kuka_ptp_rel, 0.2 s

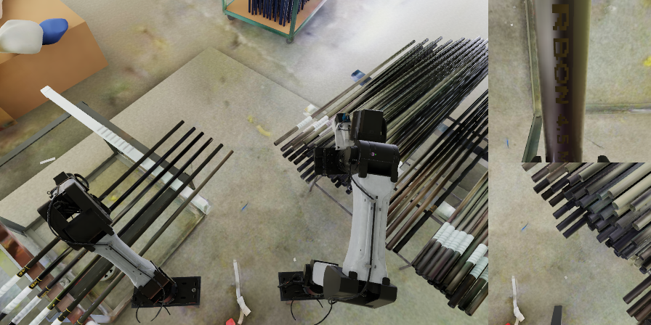R joints -12 76 97 -83 -5 -11, 274 -274 322, 48 -1 -87, -1 -100 1, 95. L joints 45 120 76 -44 -1 -97, 268 499 -8, 1 4 -100, 63 78 4, 37. Camera -100 -19 978, 50 -1 -86, -4 -100 -1

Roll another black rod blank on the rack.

L: PTP_REL {A1 -0.11, A2 1.14, A3 2.17, A4 0.72, A5 -0.16, A6 0.01}
L: GRIP(38.9)
